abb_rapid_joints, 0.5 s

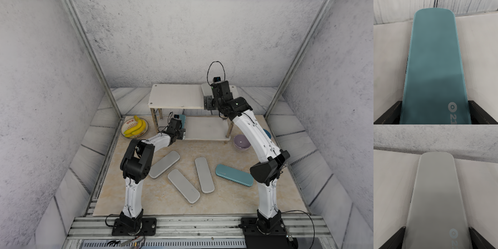R joints 30 119 139 -55 21 13, 503 -80 375, 84 7 -53, 10 -100 2, 75. L joints -23 120 82 -7 -10 -10, 520 120 92, 72 -11 -69, -15 -99 0, 75. Camera -126 64 900, 66 -1 -75, 0 -100 1
T_ROB_R: MoveAbsJ [30.4,118.9,139.4,-55.3,21.4,12.7], vmax, fine, tool0;
T_ROB_R: g_MoveTo 75.0;
T_ROB_L: MoveAbsJ [-22.9,119.8,81.6,-6.5,-10.4,-10.2], vmax, fine, tool0;
T_ROB_L: g_MoveTo 75.0;

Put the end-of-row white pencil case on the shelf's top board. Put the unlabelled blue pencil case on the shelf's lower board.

T_ROB_R: MoveAbsJ [30.0,120.3,139.3,-52.8,22.0,13.1], vmax, fine, tool0;
T_ROB_R: g_MoveTo 33.3;
T_ROB_L: MoveAbsJ [-22.6,121.3,81.8,-5.1,-11.9,-11.2], vmax, fine, tool0;
T_ROB_L: g_MoveTo 33.9;
